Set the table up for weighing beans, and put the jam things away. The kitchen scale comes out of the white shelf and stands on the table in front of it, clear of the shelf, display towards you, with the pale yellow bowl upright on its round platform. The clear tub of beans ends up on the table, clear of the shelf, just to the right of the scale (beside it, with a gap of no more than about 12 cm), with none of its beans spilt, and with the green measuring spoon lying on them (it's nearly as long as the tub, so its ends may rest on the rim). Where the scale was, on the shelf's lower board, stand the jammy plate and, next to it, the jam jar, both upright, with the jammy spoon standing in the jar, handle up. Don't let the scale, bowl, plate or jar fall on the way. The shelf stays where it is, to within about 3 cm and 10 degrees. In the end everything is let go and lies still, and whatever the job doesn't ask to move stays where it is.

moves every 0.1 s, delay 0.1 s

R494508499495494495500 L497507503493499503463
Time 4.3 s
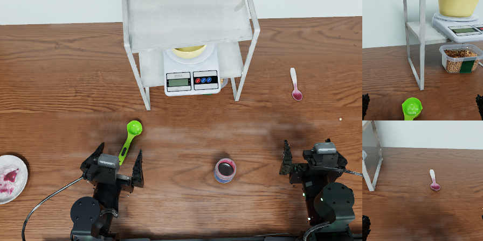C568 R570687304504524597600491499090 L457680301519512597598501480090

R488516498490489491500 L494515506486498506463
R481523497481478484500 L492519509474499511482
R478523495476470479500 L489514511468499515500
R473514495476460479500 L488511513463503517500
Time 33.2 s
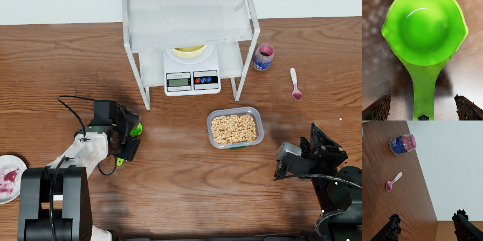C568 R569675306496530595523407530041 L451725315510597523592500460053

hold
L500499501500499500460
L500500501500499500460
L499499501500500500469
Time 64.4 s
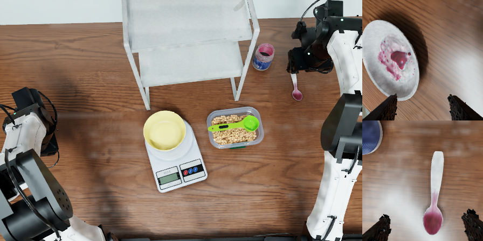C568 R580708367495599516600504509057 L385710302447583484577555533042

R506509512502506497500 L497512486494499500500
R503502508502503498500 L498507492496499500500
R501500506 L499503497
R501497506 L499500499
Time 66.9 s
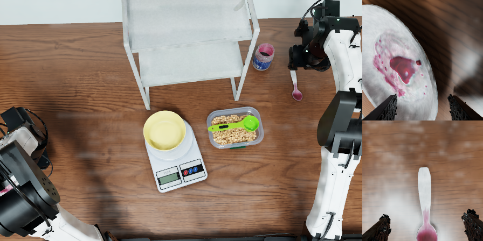C568 R583711371499598518600500501057 L375722294446581478575559530042

L503504501
L503504501
L503504501
L503504501
L502503501
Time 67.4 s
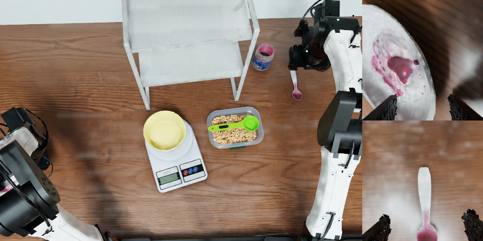C568 R583711371499598518600500501057 L375723294446582478576558530042

L501501501
hold
hold
hold
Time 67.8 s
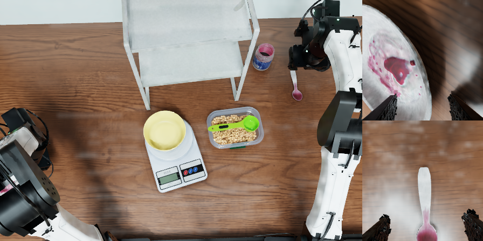C568 R583711371500598518600500501057 L376723294447582479577557530042

L500500500500500500460
L500500500500500500460
L500500500500500500483
L500500500500500500495
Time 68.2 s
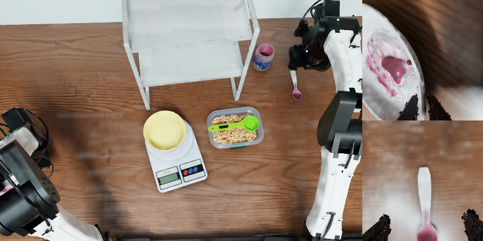C568 R583711371500598518600500501057 L376723294447582479577557530007

L500500500500500500495
L500500500500500500495
L500491500
L500482500
L499476501
L497471505
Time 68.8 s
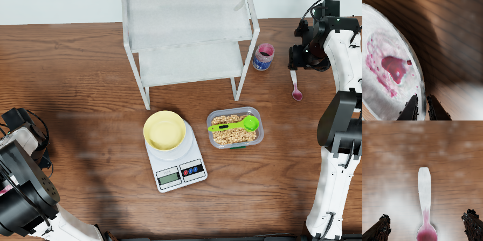C568 R583711371500598518600500501057 L377723293449583476578556528007

L494472509505500503495
L492475511506500505495
L491477511506500505495
L492479510505500505495
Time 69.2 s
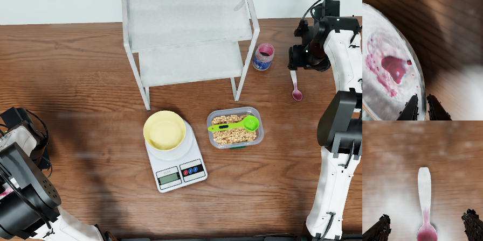C568 R583711371500598518600500501057 L378721292451583475579555527007

L492479510505500505495
L492479510505500505495
L493482508504500504495
L496489505502500503495
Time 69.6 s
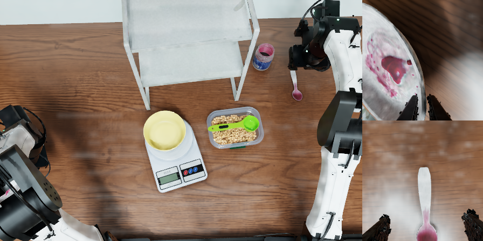C568 R583711371500598518600500501057 L376718294449583477578556529007

L498496501
hold
hold
L510496499499501501495
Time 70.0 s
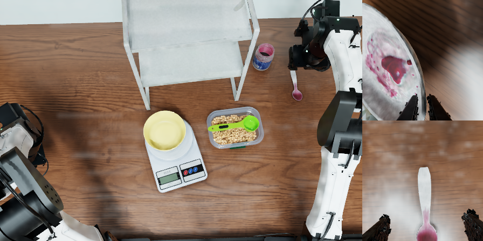C568 R583711371500598518600500501057 L376716294448582479577557530007

L521493500500503500495
L538488502501507501495
L552487503501509500495
L561488501499512499495
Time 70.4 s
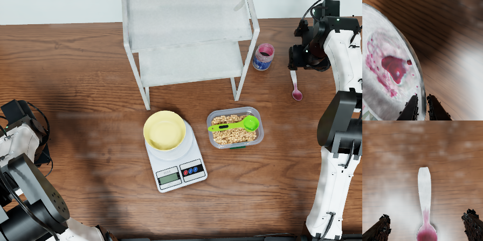C568 R583711371500598518600500501057 L383711296446582482578557525007

L562488502500514500495
L563488500501516500495
L563488499501518500495
L562489498500520500495
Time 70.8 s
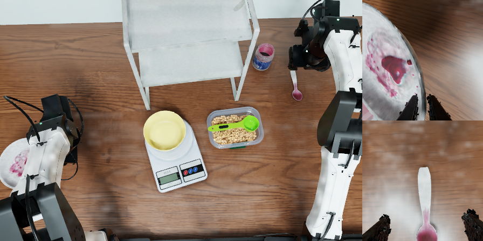C568 R583711371500598518600500501057 L404704299443582494582557509007

L562489497500521500495
L561490495499523500495
L561490494500524500495
L560491494500526500495
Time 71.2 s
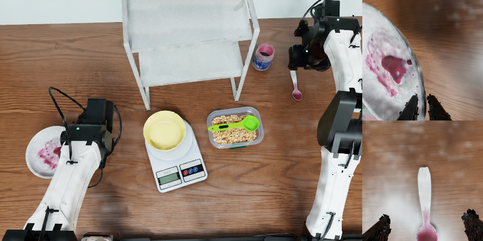C568 R583711371500598518600500501057 L426697300444582512581557485007

L560491494499527501495
L560491495499528501495
L560488498500529501495
L561483504502529500495
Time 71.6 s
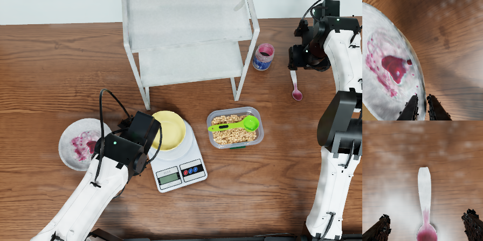C568 R583711371500598518600500501057 L450692298452582531568557454007

L562480507502529500495
L562480510500530501495
L561483512499531502495
L560486516498531504495
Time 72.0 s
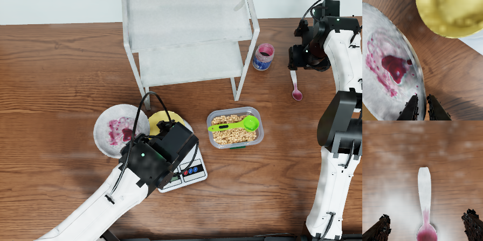C568 R583711371500598518600500501057 L469684301466581547554558439007

L561488519497532504495
L561488524497531504495
L561490527496531504495
L558492532496530505495
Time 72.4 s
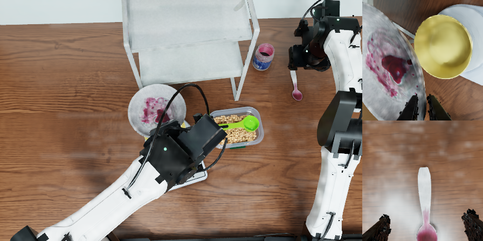C568 R583711371500598518600500501057 L487676309481579558533561428007

L557494536495530505495
L551499542495529505495
L546502548495527504495
L530510548495522504495
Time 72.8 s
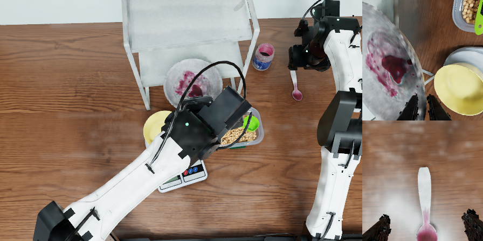C568 R583711371500598518600500501057 L504670322496579562511562422007

L522515546495519503495
L514519540495514503495
L512520538495510501495
L510521537495507501495
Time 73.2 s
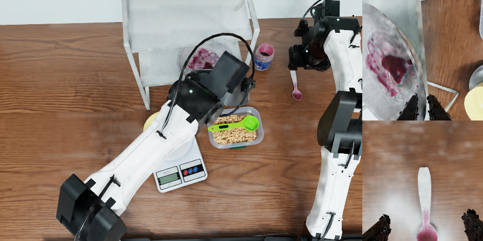C568 R583711371500598518600500501057 L509670337502579561498561421007

L509521538496505500495
L508523534496504499495
L508525530496503499495
L508529520496503499495
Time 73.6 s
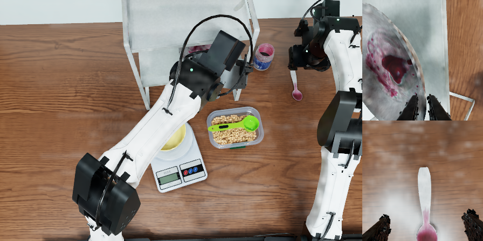C568 R583711371500598518600500501057 L509673348502580560495560420007

L508533513496503498495
L507533506496503499495
L504537502494502500495
L502538499493502501495
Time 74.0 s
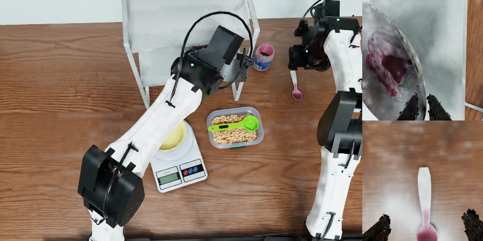C568 R583711371500598518600500501057 L510674353504578563496563422007

L502533499493502501495
L502531499493502501495
L502529499493502500495
L502529499493502500495
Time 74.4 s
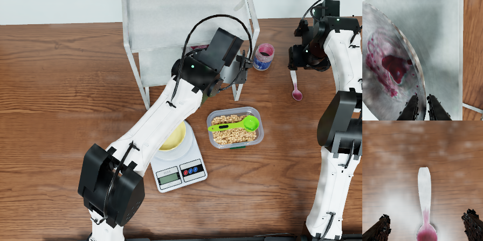C568 R583711371500598518600500501057 L510676353504578563495563422007

L502529499494502500495
L502525498494501501495
L501516498496501501495
L501505499
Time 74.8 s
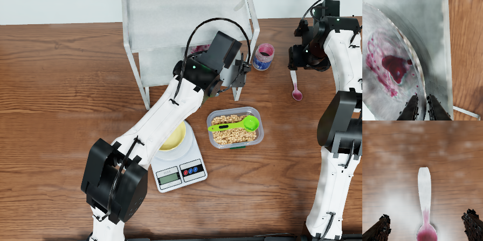C568 R583711371500598518600500501057 L510683353504581558494559419007

L500502499
L500502499
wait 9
L500501499500500500531
L500501499500500500531
